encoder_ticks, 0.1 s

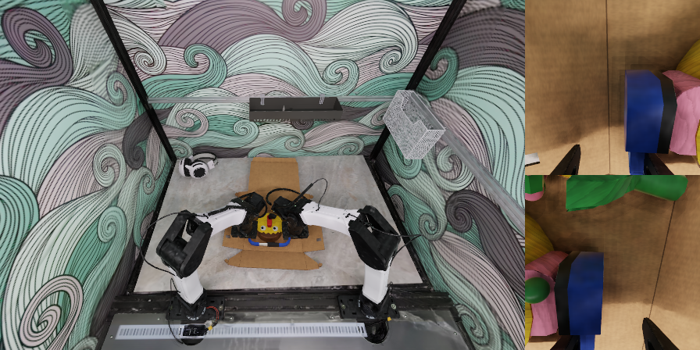R joints 46 110 73 -50 7 43, 260 -66 31, 12 -5 -99, 3 -100 5, 50. L joints -34 101 62 -48 -6 -32, 265 143 31, 10 6 -99, -5 -100 -7, 50. Camera -128 62 890, 65 0 -76, -1 -100 -1
2568,3299,2878,1474,2122,2543,50,1659,3195,2749,1502,1975,1689,50

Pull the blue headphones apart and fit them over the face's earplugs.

2571,3306,2888,1491,2096,2577,50,1653,3205,2759,1517,2007,1656,50
